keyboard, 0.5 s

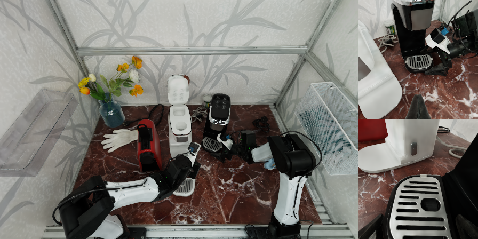R 192 845 524, -79 43 43, 44 -7 89, 95. L 64 712 391, 51 39 76, 83 1 -56, 0. Camera 861, -1 76 65, 100 1 0

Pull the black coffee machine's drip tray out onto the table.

R> x21
